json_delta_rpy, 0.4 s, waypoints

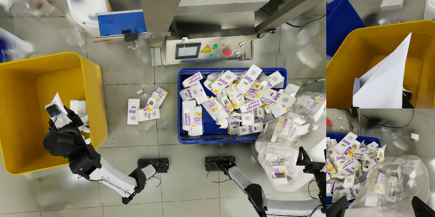R 218 -459 415, 75 -18 -64, -6 -98 20, 95. L 396 584 385, 62 57 -54, 44 -82 -37, 42. Camera 476 221 1063, -11 -6 -99, 0 -100 6

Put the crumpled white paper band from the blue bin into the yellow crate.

{"right": {"position": {"x": 0.1, "y": 0.2, "z": 0.0}}, "left": {"position": {"x": -69.3, "y": 37.0, "z": 15.3}, "rotation": {"roll": 2.5, "pitch": 2.3, "yaw": 6.1}, "grip": 0.42}}
